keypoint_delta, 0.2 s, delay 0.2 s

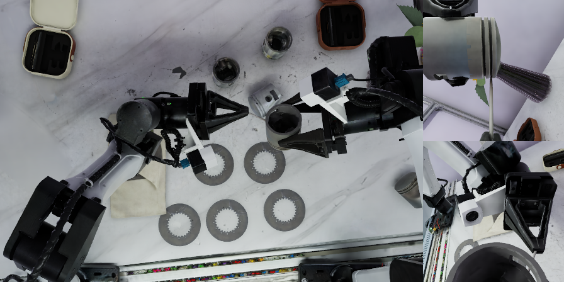R 133 607 55, -92 36 -13, 3 39 92, 57. L 66 668 85, 99 -13 0, 12 91 -40, 2. Camera 865, 2 100 5, 100 -2 0

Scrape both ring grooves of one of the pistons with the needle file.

R500499501501516538499484464 L501499495500494511500503508
